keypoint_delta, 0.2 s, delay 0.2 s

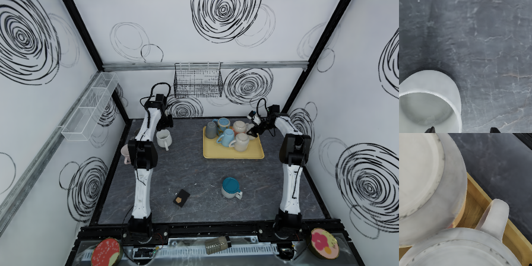R 351 810 722, -48 78 41, 65 0 76, 94. L -193 738 675, 9 94 33, 98 -15 14, 40. Camera 875, 0 76 65, 100 0 0

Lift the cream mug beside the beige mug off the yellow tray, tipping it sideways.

R500503499496499495502501502 L500500500505499502496500501
